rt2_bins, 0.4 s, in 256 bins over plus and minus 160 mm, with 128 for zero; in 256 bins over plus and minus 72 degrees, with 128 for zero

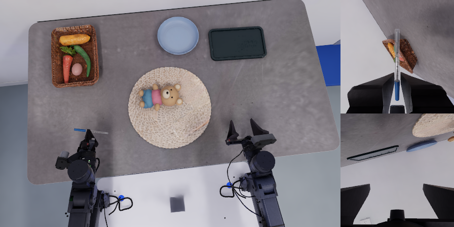R 244 -287 128, 97 8 -22, -2 97 25, 88. L 264 305 152, 93 6 -36, -34 51 -79, 7. Camera 134 16 1012, 20 -3 -98, -11 -99 1

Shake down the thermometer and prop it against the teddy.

0 128 128 128 128 128 128 0 128 128 128 162 133 115 255
